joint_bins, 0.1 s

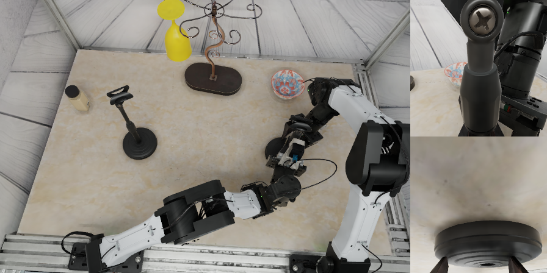R joints 2 131 101 -75 -22 55, 371 -231 34, -26 36 -89, -83 -56 1, 56. L joints -69 146 90 56 -52 -2, 342 -210 111, 96 -30 1, -30 -96 2, 16. Camera 15 41 829, 42 1 -91, 5 -100 1

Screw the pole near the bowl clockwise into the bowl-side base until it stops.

128 128 129 128 129 129 147 128 130 128 130 128 128 0
